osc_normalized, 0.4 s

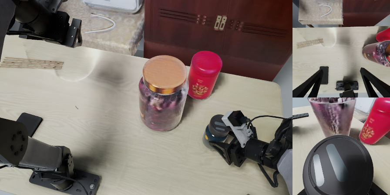R 217 -167 82, 43 73 -52, 86 -50 1, 63. L 269 296 310, 48 0 -88, 0 -100 0, 92. Camera -125 -28 700, 56 14 -82, 25 -97 0

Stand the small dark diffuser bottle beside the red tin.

[0.268, -0.084, 0.033, -0.007, -0.055, 0.001, -0.13, 0.000, 0.000, 0.000, 0.000, 0.000, 0.000, -1.00]
